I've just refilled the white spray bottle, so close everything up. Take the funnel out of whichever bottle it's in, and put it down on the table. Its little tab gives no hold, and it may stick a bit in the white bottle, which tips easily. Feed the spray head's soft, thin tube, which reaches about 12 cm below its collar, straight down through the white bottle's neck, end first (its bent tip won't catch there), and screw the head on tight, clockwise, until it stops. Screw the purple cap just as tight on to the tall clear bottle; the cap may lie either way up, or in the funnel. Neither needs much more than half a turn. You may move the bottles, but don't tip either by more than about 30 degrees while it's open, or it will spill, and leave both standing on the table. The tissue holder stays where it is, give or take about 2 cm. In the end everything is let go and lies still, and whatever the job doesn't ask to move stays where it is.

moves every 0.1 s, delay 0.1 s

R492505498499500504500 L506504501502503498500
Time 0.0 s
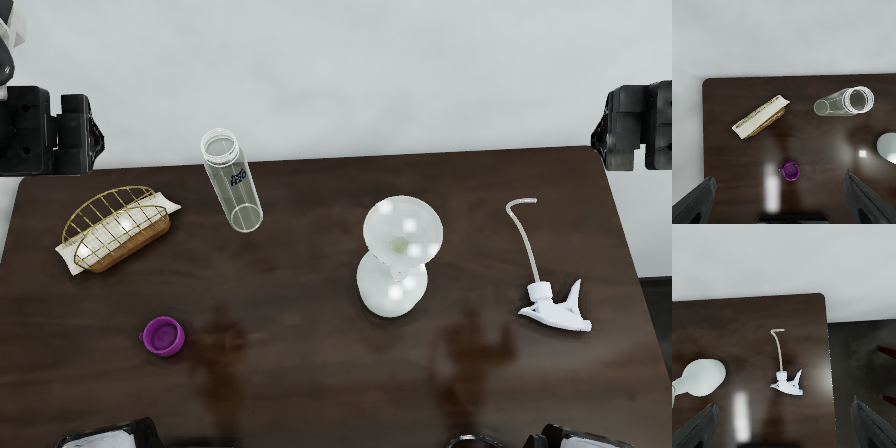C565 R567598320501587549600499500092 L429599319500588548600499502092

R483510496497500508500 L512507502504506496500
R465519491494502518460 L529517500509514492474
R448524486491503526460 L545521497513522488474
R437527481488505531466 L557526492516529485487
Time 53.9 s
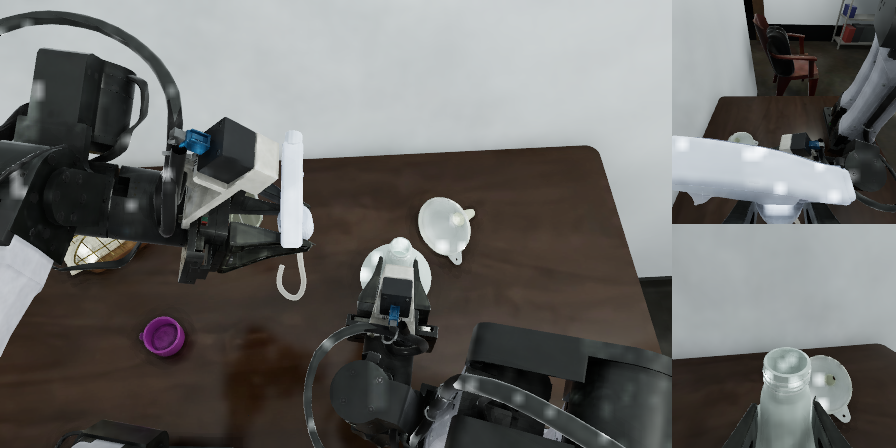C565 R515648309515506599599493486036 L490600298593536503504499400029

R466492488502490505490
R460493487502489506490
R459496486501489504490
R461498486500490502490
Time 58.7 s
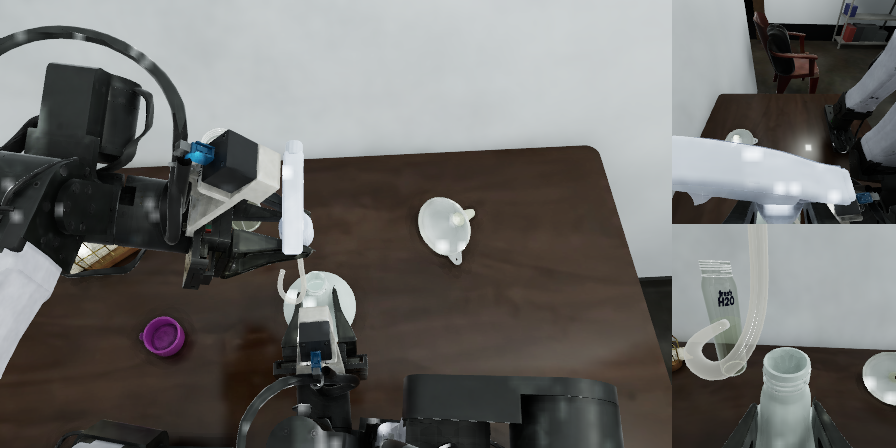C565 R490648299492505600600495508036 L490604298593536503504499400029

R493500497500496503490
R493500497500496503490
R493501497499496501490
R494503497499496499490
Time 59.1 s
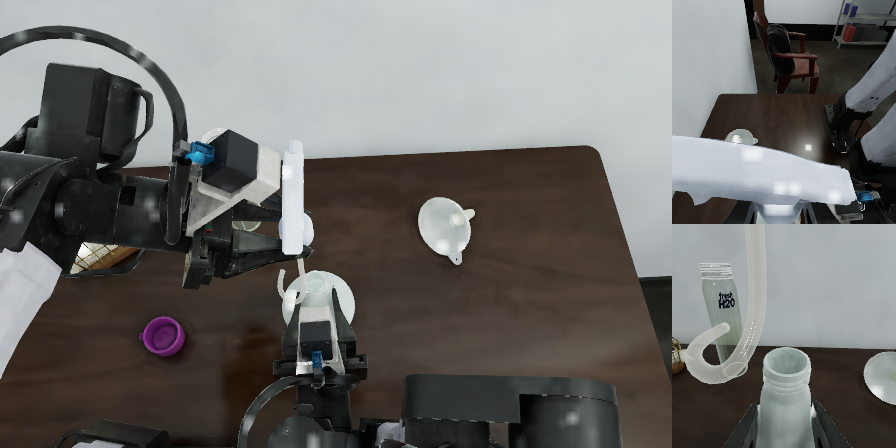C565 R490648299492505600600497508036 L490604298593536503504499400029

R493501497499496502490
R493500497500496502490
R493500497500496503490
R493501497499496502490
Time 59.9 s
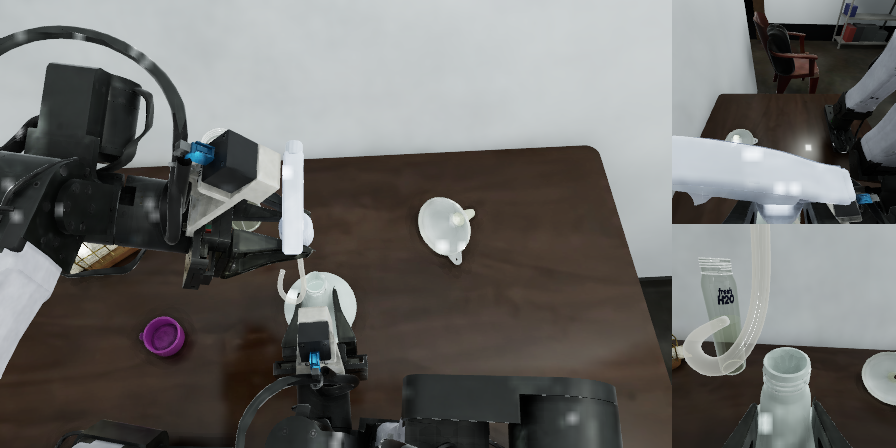C565 R490649299492505600600496508036 L490604298593536503504499400029

R493500497500495502490
R493501497499495501490
R494504497499496499490
R494502497499496501490
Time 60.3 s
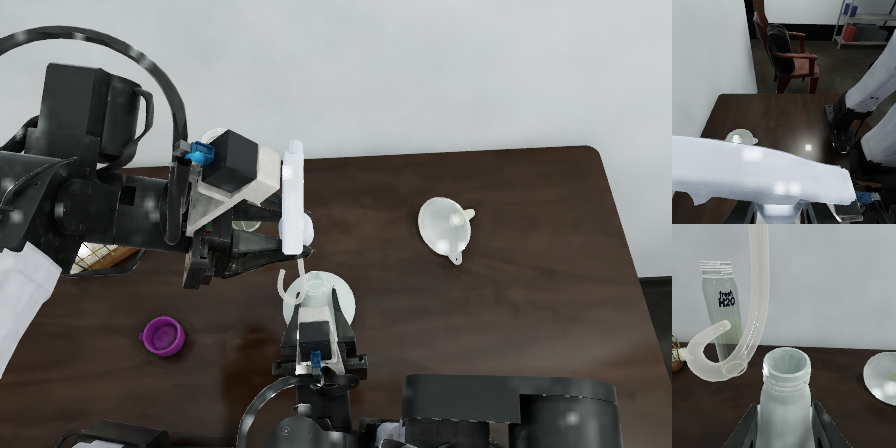C565 R490648299492505600600495508036 L490604298593536503504499400029

R493500497499496502490
R493500497499496503490
R493500497500496503490
R493500497500496502490 L501500501
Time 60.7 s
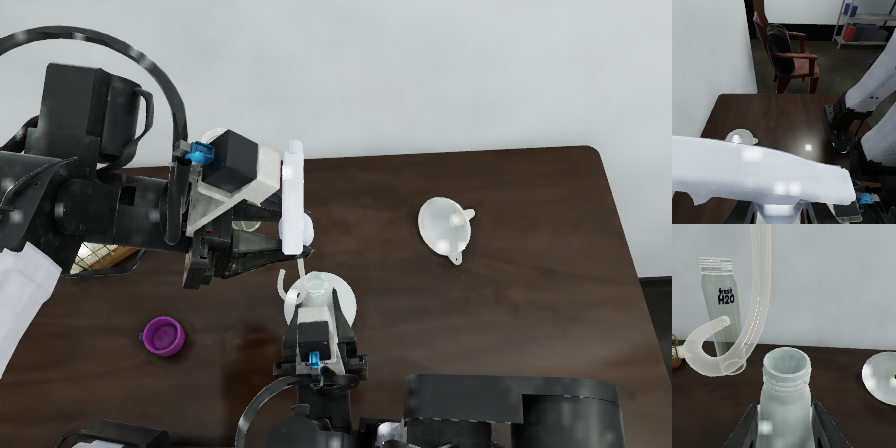C565 R490648299492505600600496508036 L490604298593536503504499400029

R493501497499496501490 L502501502
R494503497499496499490 L503502503
R493501497500496502490 L504504503
R493500497500496502490 L505505503
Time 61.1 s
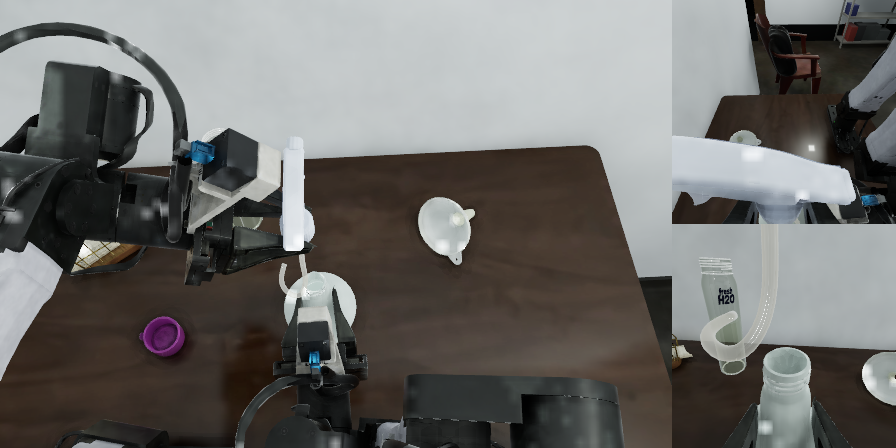C565 R490648299492505600600497508036 L491603299594535504504502400029

R494502497499496501490 L504509502
R494503497499496500490 L503513502
R494501497499496501490 L501520501497499501490
R493500497499496502490 L501524501
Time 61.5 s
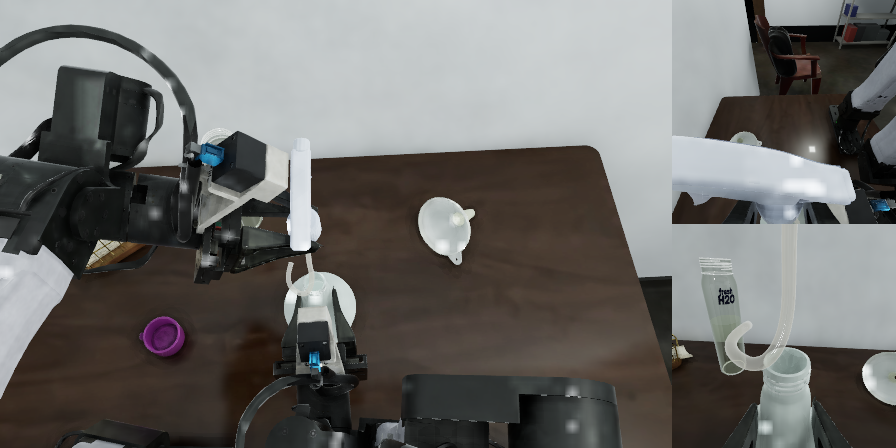C565 R490648299492505600600496508036 L492607300594534504504502400029

R493500497500496502490 L500529499
R493500497500496502490 L500532498
R493501497499496501490 L500537497
R494503497499496500490 L500540498
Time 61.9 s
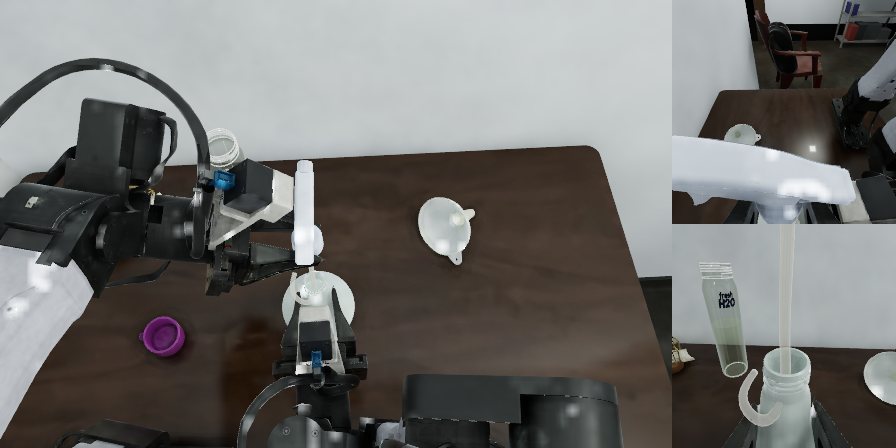C565 R490648299492505600600496508036 L492617300594534504504502400029

R493501497499496502490 L499541497497499501490
R493500497500496502490 L499538498497499502490
R493500497500496502490 L500527498497499502490
R493501497499496502490 L500524500497499502490
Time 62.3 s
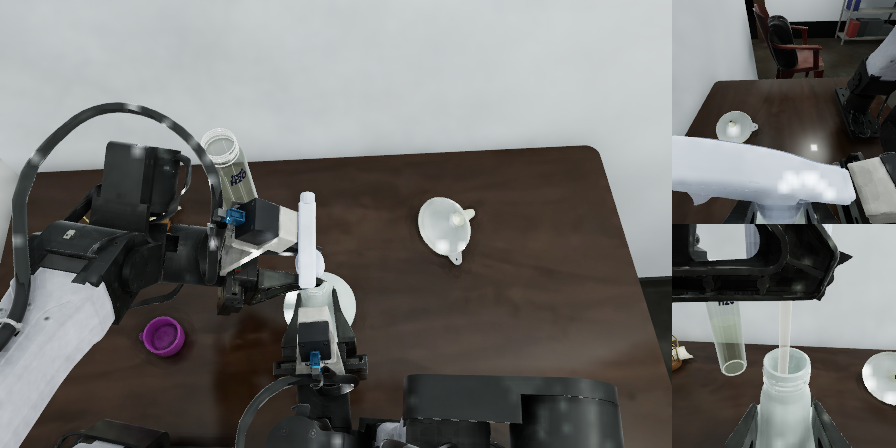C565 R490648299492504600600498508036 L492629299594534504504503400029

R494503497499496500490 L500524501497499502490
R493501497499496502490 L500523500496499502490
R493500497500496502490 L500520500496499502490
R493500497500495503490 L500518500496499502490
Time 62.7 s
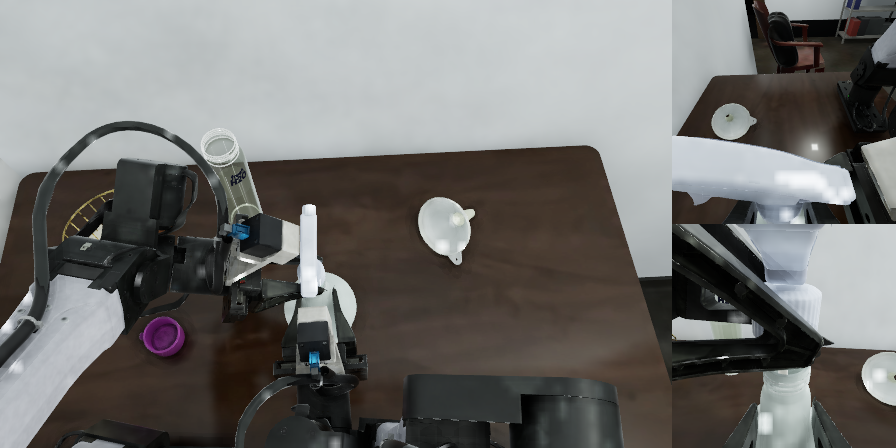C565 R490648299492505600600496508036 L492634299594534505504503400029

R493501497499495502490 L500516500496499502490
R494504497499496499490 L500515500496499502490
R494503497499496500490 L500514501497499502490
R494501497499496503490 L500514501497499502490
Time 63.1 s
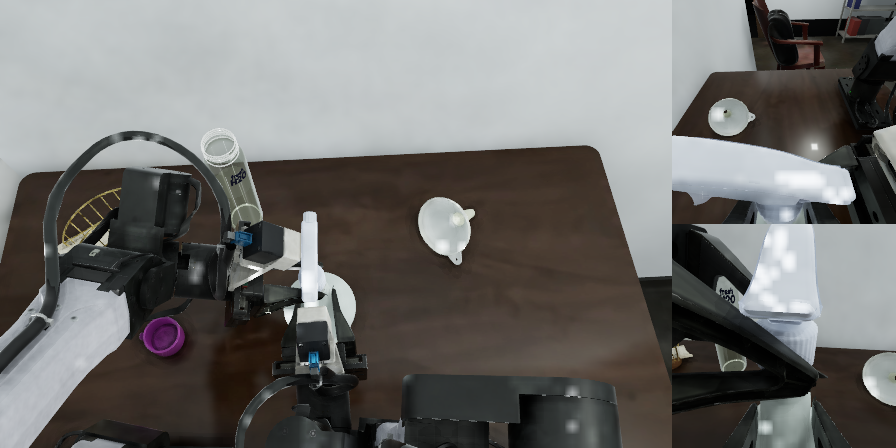C565 R490648299492505600600495508036 L492638299594534505504503400029

R494501497499496503490 L500512501497499502490
R494500497500496503490 L499512501496499502490
R494500497500496503490 L499512501496499502490
R495502497499496501490 L499510501497499502490
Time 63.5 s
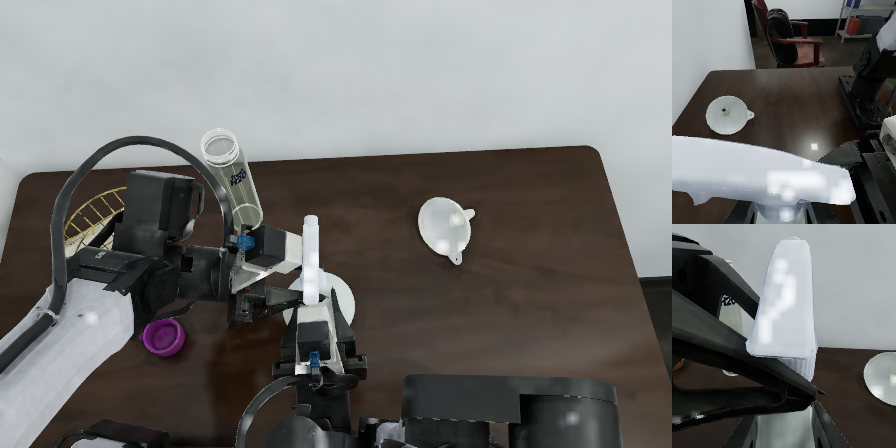C565 R489648299492505600600497509036 L492639299594534504504502400029

R495503497499496499490 L499508501497499502490
R495501497499496501490 L499507501498499502490
R495500497500496502490 L499506501
R495500497500496502490 L499506501
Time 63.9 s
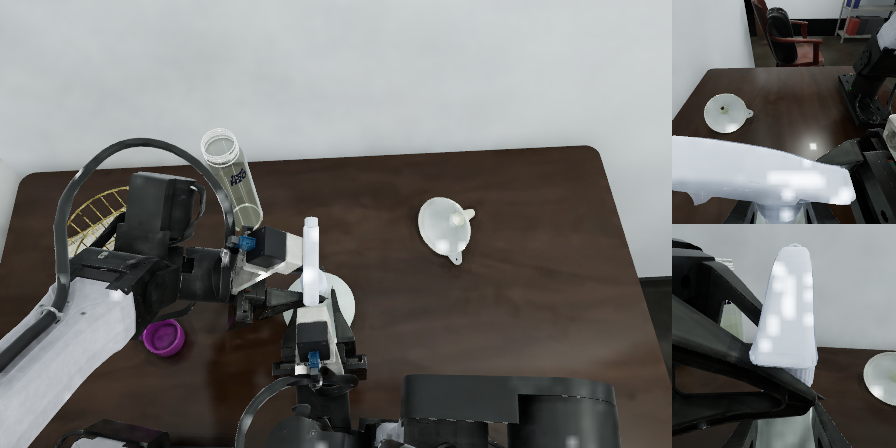C565 R489648299492505600600497509036 L492640299594534504504502400029

R495501497499496501490 L499506501
R495502497499496500490 L499506501498499502490
R495501497499496502490 L499506501497499502490
R494500497500496502490 L499506501497499502490
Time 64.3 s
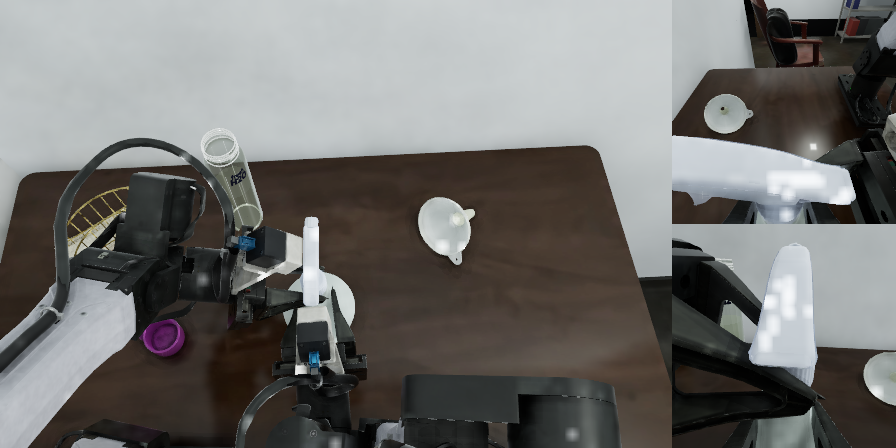C565 R490648299492505600600496509036 L492640299594533504503502400029

R494500497500496502490 L499506501498499502490
R495501497499496501490 L500506501498499502490
R495502497499496500490 L499506501498499502490
R495501497499496502490 L499506501498499502490
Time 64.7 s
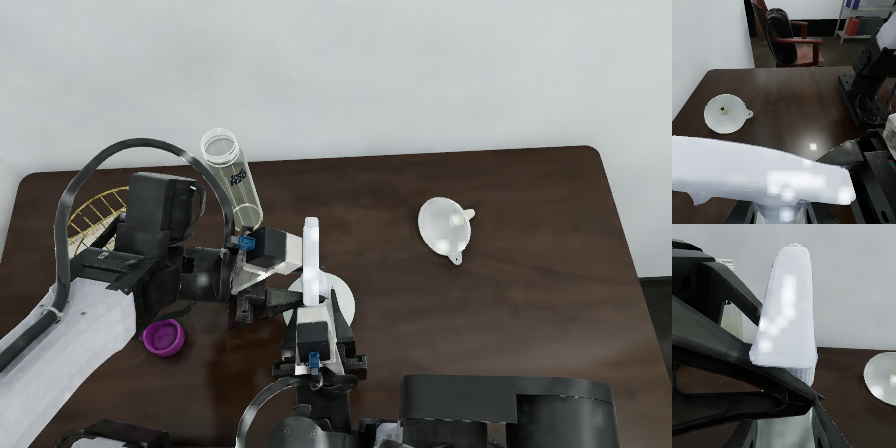C565 R490648299492505600600496509036 L492640299594533504503502400029

R494500497500496502490 L499506501498499502490
R494500497500496502490 L499506501498499502490
R495501497499496501490 L499506501498499502490
R495502497499496500490 L499506501498499502490
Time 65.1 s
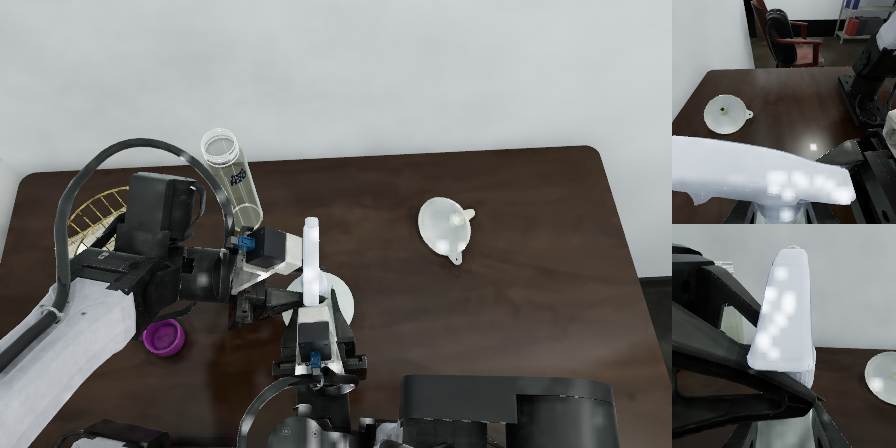C565 R490648299492505600600496509036 L492640299594533504503502400029

R495501497499496502490 L499506501498499502490
R494500497500496502490 L499504501
R494500497500496502490 L499504501
R495501497499496501490 L499504501
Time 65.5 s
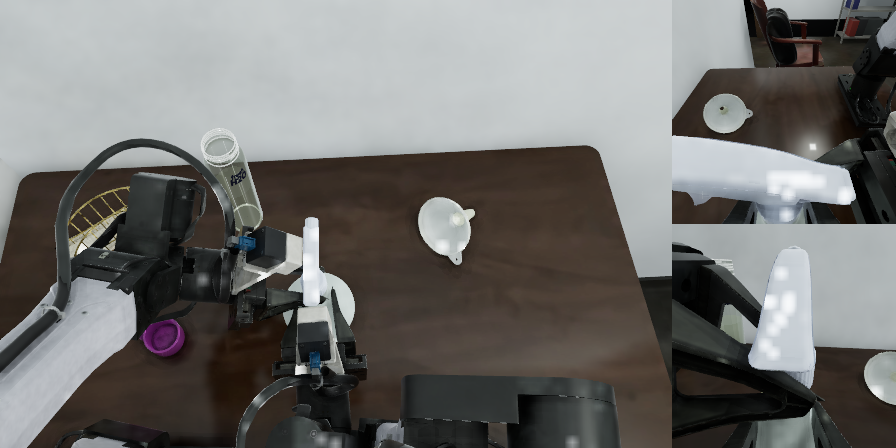C565 R489648299491505600600497509036 L492640299594533504503501400029

R495501497499496500490 L499505501
R495500497499496501490 L499504501
R494500497500496501490 L500504501
R494500497500496501490 L500504501
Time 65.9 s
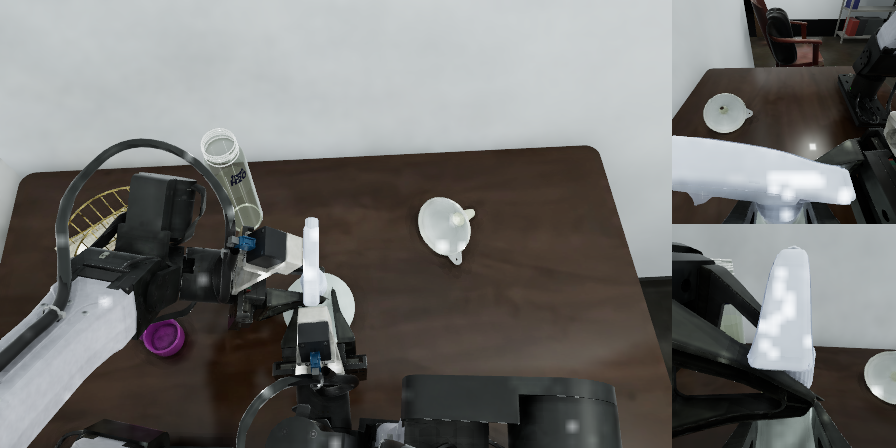C565 R490649299491505600600497509036 L492641299594533504503501400029

R494500497500496501490 L500503501498499502517
R495501497499496501490 L499502501498499502517
R495501497499496501490 L499502501498499502512
R495500497499496502490
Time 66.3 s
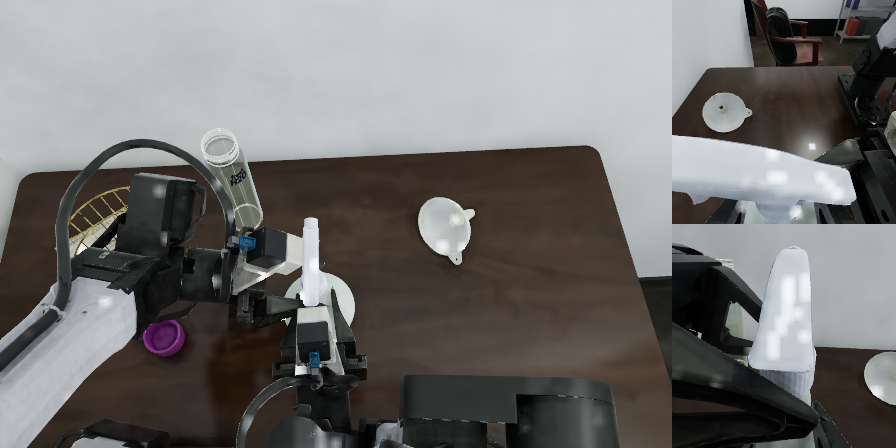C565 R490649299491505600600496509036 L492641299594534503504500400045

R494500497500496502490 L492499502
R494500497500496502490 L485498503500499503500
R495501498500497501490 L478488507501498504500
R497501498 L475480510503498505500
